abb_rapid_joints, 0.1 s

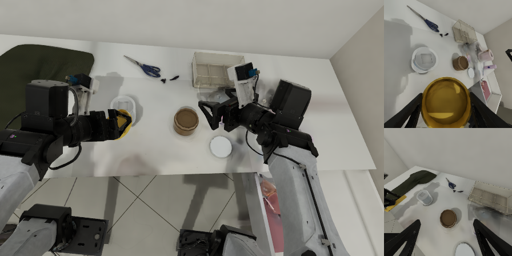R joints -7 70 49 -20 -46 -23, 340 -122 222, 61 64 -46, 66 -73 -14, 95. L joints 1 52 32 -26 30 -19, 263 120 153, 60 -50 -62, -8 -82 57, 80. Camera -5 -5 699, 46 -12 -88, 10 -98 18
T_ROB_R: MoveAbsJ [-7.4,70.3,49.3,-20.3,-45.5,-23.3], vmax, fine, tool0;
T_ROB_R: g_MoveTo 94.6;
T_ROB_L: MoveAbsJ [0.7,52.4,32.2,-26.4,30.5,-18.9], vmax, fine, tool0;
T_ROB_L: g_MoveTo 80.2;

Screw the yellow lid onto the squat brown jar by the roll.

T_ROB_R: MoveAbsJ [-4.4,77.8,44.8,4.7,-57.5,-23.7], vmax, fine, tool0;
T_ROB_L: MoveAbsJ [4.5,57.6,35.5,-17.3,46.0,-28.2], vmax, fine, tool0;
T_ROB_L: g_MoveTo 76.9;
